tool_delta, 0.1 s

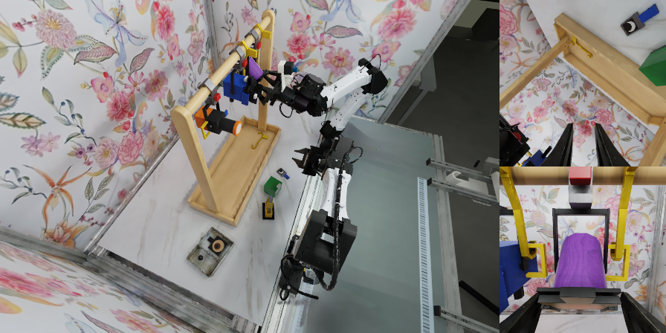R 30 466 692, -87 -32 37, 39 0 92, 87. L 174 659 496, -53 51 68, -28 65 -71, 26. Camera 883, -1 83 56, 100 1 0

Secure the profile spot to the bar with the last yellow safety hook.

R497500500500499499501 L500500500500500500499
